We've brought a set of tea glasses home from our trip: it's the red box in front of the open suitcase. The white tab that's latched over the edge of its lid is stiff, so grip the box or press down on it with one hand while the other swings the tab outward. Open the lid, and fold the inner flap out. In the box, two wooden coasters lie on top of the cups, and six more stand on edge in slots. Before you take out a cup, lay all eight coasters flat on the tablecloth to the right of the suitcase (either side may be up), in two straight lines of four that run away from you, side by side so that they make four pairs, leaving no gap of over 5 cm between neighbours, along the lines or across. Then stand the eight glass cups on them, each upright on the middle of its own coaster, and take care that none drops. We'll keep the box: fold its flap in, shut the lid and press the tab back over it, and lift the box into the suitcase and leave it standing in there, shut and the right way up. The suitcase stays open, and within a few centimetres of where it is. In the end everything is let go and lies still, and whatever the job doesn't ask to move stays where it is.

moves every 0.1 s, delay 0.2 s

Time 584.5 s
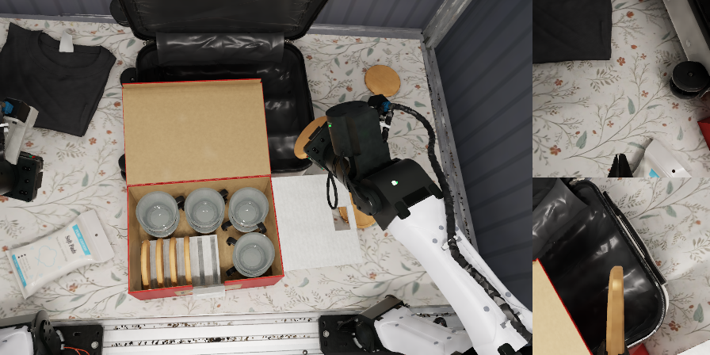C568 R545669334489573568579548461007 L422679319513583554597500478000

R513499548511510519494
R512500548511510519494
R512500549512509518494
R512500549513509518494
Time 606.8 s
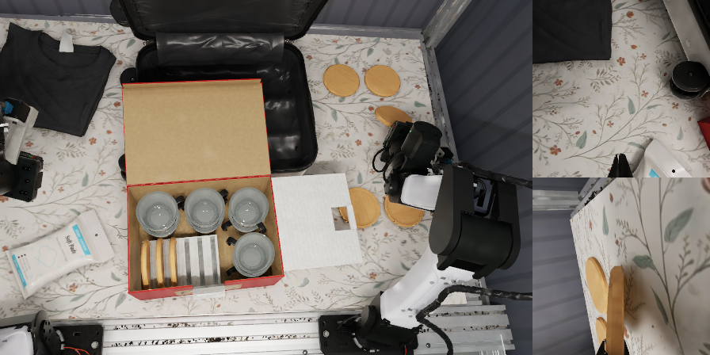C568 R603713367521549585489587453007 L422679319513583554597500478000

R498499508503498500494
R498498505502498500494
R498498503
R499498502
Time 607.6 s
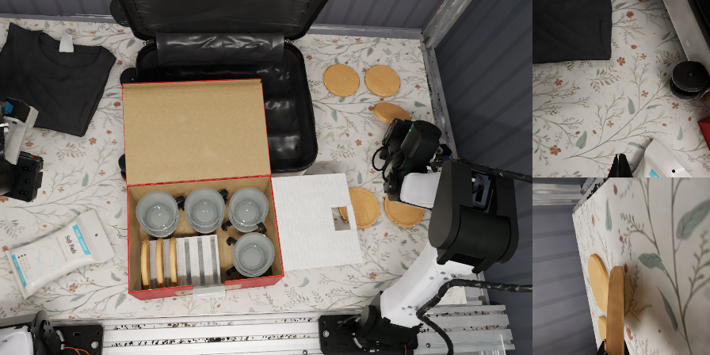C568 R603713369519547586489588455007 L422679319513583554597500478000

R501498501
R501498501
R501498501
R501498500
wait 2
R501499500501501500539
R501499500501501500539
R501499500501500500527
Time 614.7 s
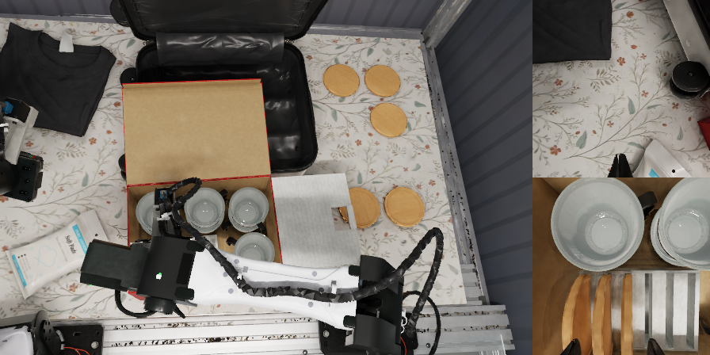C568 R477687283490593536599507511045 L422679319513583554597500478000

R516501493499499492500
R516501493499499492500
R515500494499499492500
R516500494499499492500
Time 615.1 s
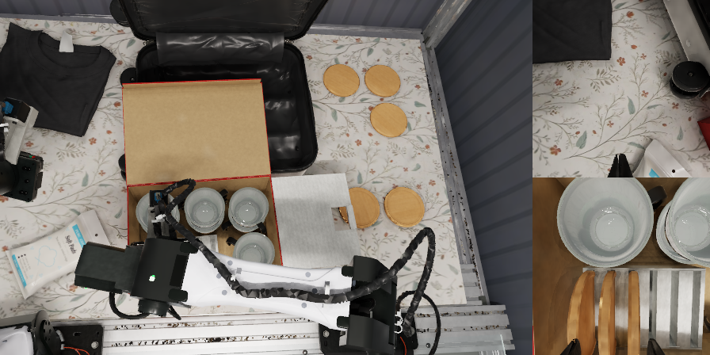C568 R476688282490593536599506512045 L422679319513583554597500478000

R514500494499499493500
R511500496500500494500
R508500498500500496500
R505500500
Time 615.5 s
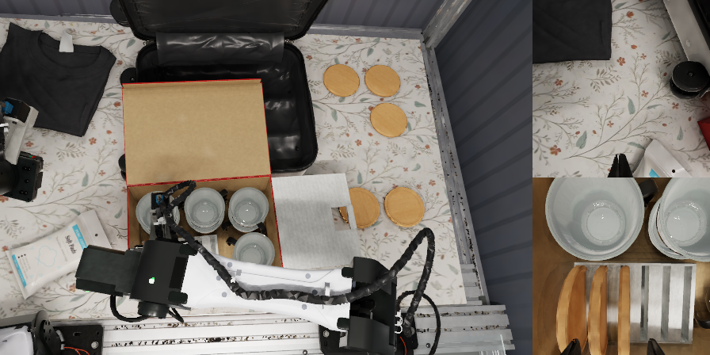C568 R479688281494593535599502513045 L422679319513583554597500478000

R502501501
hold
hold
hold
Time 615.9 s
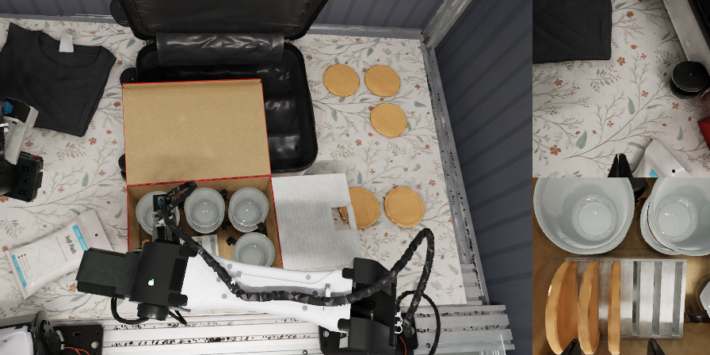C568 R480688280497594535599499513045 L422679319513583554597500478000

hold
R498503501501501500479
R496506501501501500479
R496509501501501501488
R496511501
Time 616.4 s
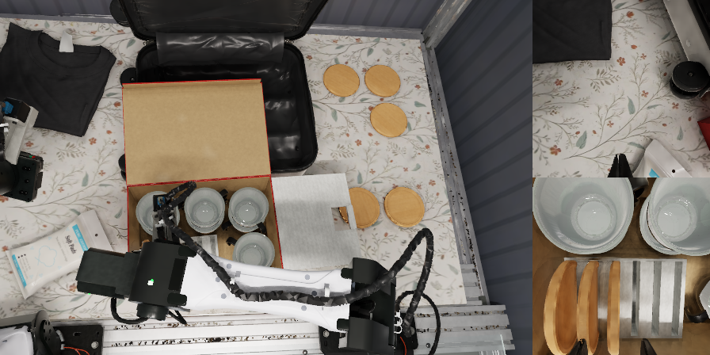C568 R480688280497594535599498513030 L422679319513583554597500478000

R497512500
R499514500
R499510500
R499509501
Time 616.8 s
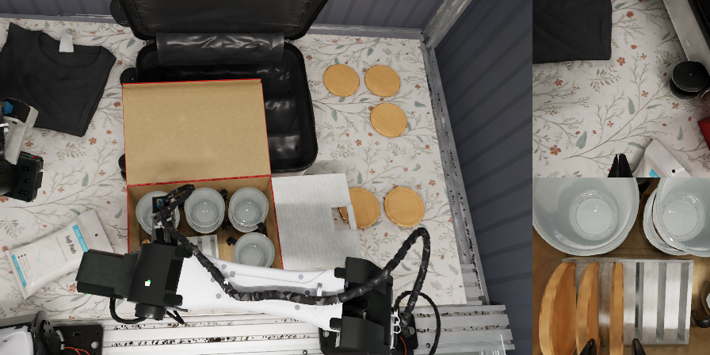C568 R480691280497594535599498513024 L422679319513583554597500478000

R500509501
R501510501
R501510501
R501508501
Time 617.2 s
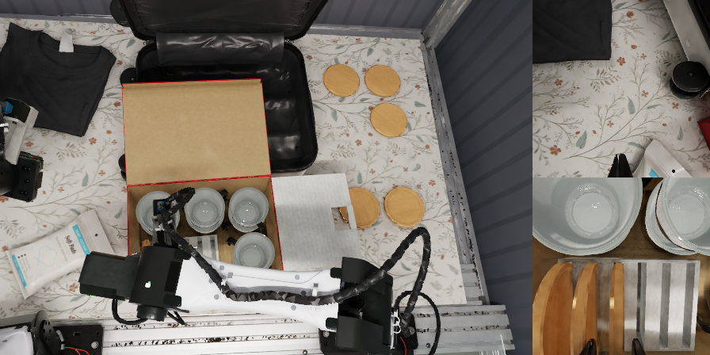C568 R480694280497594535599498513024 L422679319513583554597500478000

R501505501
R500502501
hold
hold
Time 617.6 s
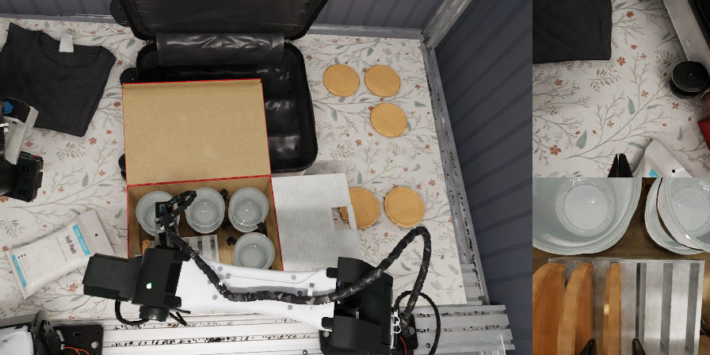C568 R480697280498594535599498513024 L422679319513583554597500478000

hold
hold
hold
R501498501
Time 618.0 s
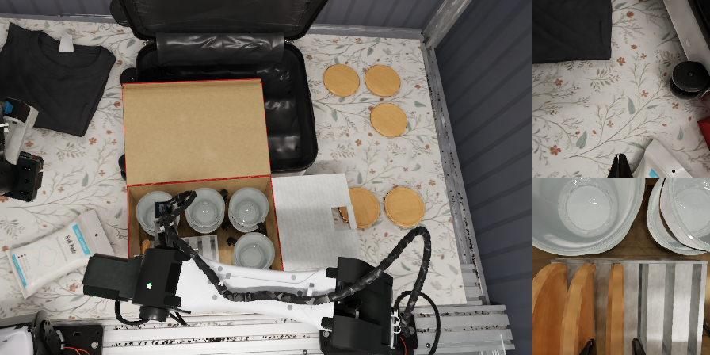C568 R480697280497594535599498513024 L422679319513583554597500478000

R500497501
R500496500
R500496500
R500496500
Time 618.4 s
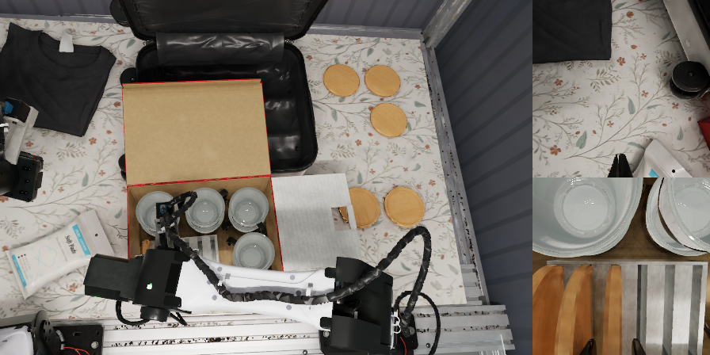C568 R480698281497594535599498512024 L422679319513583554597500478000

R500497500
R500498500
hold
hold
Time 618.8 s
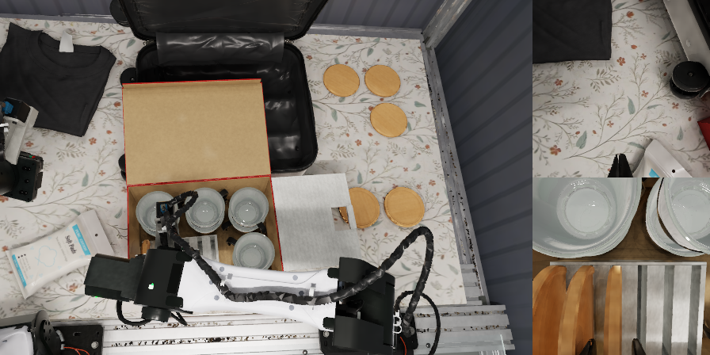C568 R480697281497593536599499512024 L422679319513583554597500478000

hold
R500500500500500499476
R500500500500500499476
R500500500499499499491
R500500500500499500494
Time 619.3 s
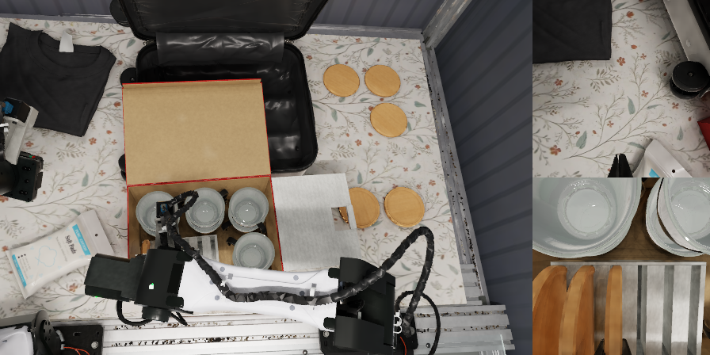C568 R480697281496593536599499512008 L422679319513583554597500478000

R500500500500500499494
R500500500500500500494
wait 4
R500485500
R500470500
R506459502502500500494
R512456505504500500494
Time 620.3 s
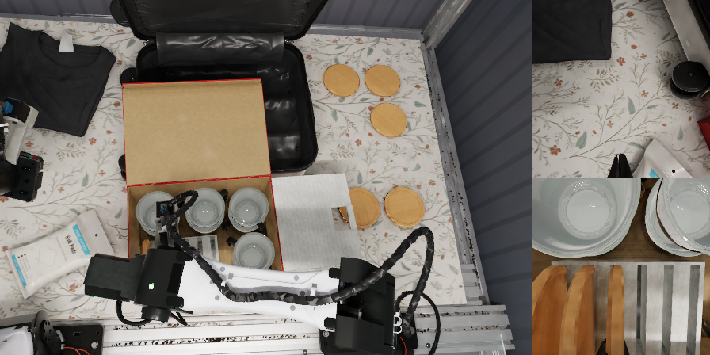C568 R480695281496593536599499512007 L422679319513583554597500478000

R520459509508500500494
R527458512511500500494
R532461516512500500494
R534466519512500500494
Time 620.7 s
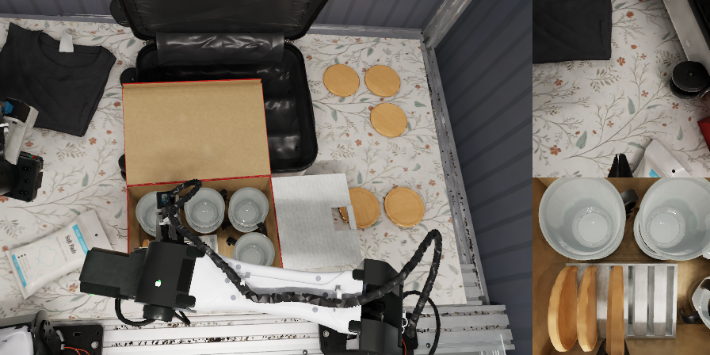C568 R482683282495592539599500512007 L422679319513583554597500478000

R537477523510504502494
R538486526509508506494
R538492531507511509494
R534492532506512512494
